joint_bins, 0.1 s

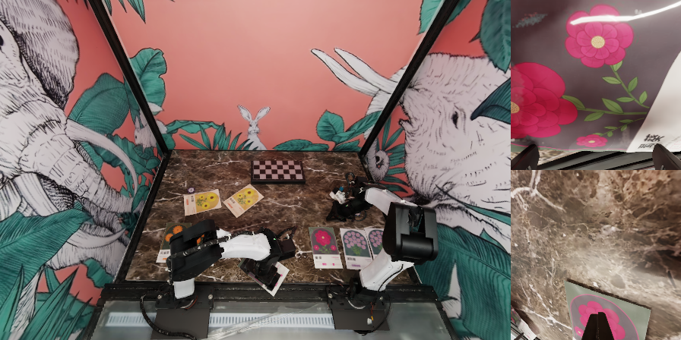R joints -8 98 59 -53 -29 -7, 290 -265 59, 4 48 -88, -3 -88 -48, 0. L joints -73 105 61 -56 7 -38, 60 44 18, -19 11 -98, -55 -83 2, 89. Camera -124 61 883, 64 0 -77, 0 -100 1

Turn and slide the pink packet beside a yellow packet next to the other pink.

128 128 128 128 128 128 0 131 132 134 126 127 131 243
